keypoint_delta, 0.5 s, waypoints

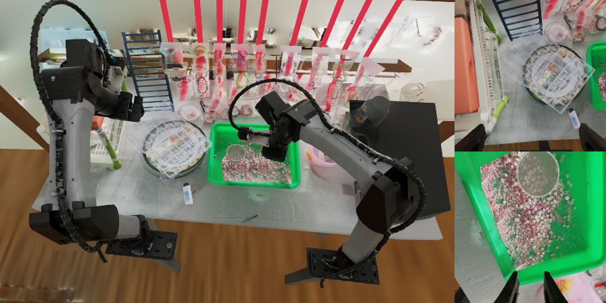R 147 726 401, -10 98 16, 28 -13 95, 27. L -264 569 437, 4 89 46, 99 2 -12, 93. Camera 871, 2 87 48, 100 -2 0

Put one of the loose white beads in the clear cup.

R469553515532501476493508471
